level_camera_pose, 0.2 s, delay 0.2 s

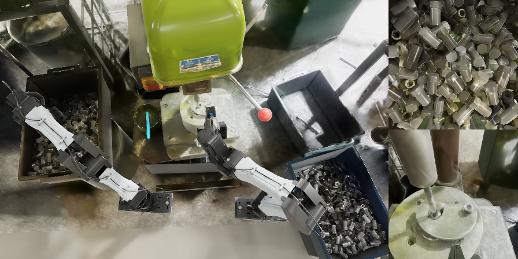R 27 982 399, -13 41 90, 99 0 15, 0. L -547 1013 382, -12 98 16, 73 -2 69, 37. Camera 1170, -2 94 34, 100 3 0
R507745350487541590599500515000 L363753345488598516573498569037

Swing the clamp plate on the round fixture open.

L358754345485598516570499572037
